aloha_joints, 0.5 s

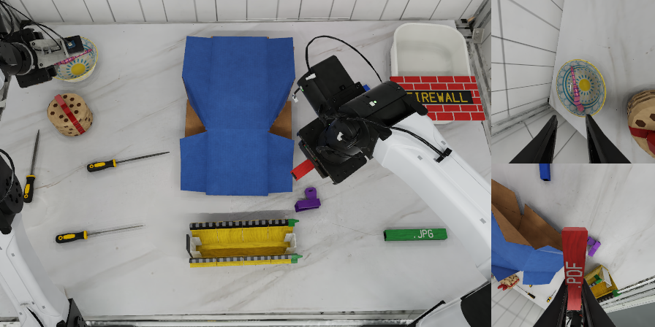R joints 31 96 88 -69 -1 85, 299 -119 167, 19 13 -97, -78 -58 -23, 19. L joints 16 127 109 -34 15 88, 566 420 111, 63 -9 -77, -76 -25 -60, 41. Camera -7 6 846, 40 0 -91, -1 -100 0
[0.284, 2.223, 1.904, -0.596, 0.260, 1.529, 0.43, 0.549, 1.667, 1.535, -1.207, -0.016, 1.482, 0.21]

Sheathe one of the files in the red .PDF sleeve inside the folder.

[0.338, 2.112, 2.021, -1.186, 0.538, 1.659, 0.45, 0.549, 1.667, 1.535, -1.207, -0.016, 1.482, 0.00]
